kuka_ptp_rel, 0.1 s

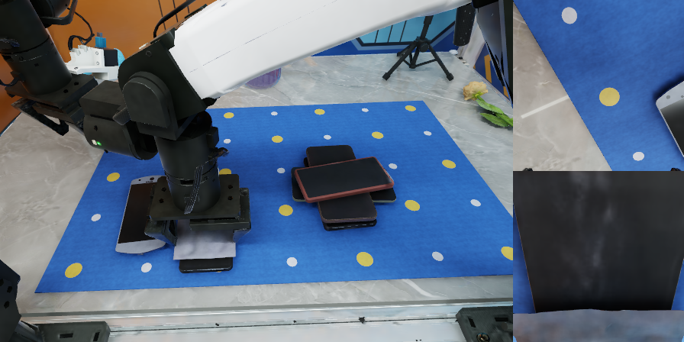R joints 71 127 99 -60 0 69, 141 101 27, 0 3 -100, 3 -100 -3, 80. L joints -1 89 68 -65 2 24, 284 293 107, 7 -3 -100, -42 -91 0, 80. Camera -108 26 392, 72 0 -70, -3 -100 -3

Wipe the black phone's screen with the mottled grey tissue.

R: PTP_REL {A1 0.96, A2 -0.46, A3 -0.73, A4 0.34, A5 0.05, A6 0.98}
R: GRIP(66.6)
L: GRIP(79.4)
